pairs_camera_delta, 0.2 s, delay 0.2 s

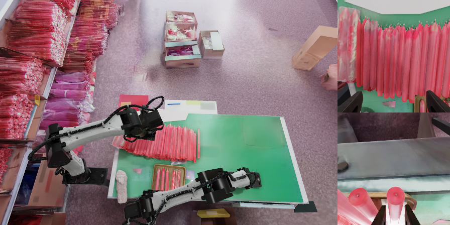R -61 389 861, 2 20 98, -100 -8 3, 23. L -119 96 855, 1 22 98, 99 13 -4, 79. Camera 967, 1 -46 -89

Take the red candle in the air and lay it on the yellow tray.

R: position x=+22 y=-34 z=-48 rotation rx=-3.0 ry=+0.1 rz=+0.5 grip=+20 | L: grip=+1
